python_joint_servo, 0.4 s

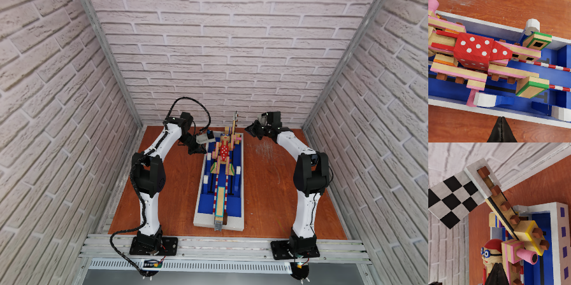R joints 5 122 101 -17 -33 46, 560 -126 178, 56 64 -52, -6 -60 -80, 0. L joints -14 118 110 -71 37 65, 398 102 173, -2 -62 -78, -99 -11 11, 0. Camera -118 50 890, 63 1 -78, 2 -100 1
right.servo_j([0.080, 2.132, 1.760, -0.291, -0.573, 0.800])
right.gripper.move(0.000)
left.servo_j([-0.244, 2.067, 1.926, -1.247, 0.654, 1.127])
left.gripper.move(0.000)

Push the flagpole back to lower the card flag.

right.servo_j([0.098, 2.217, 1.843, -0.221, -0.600, 0.870])
left.servo_j([-0.261, 2.151, 2.021, -1.355, 0.721, 1.231])
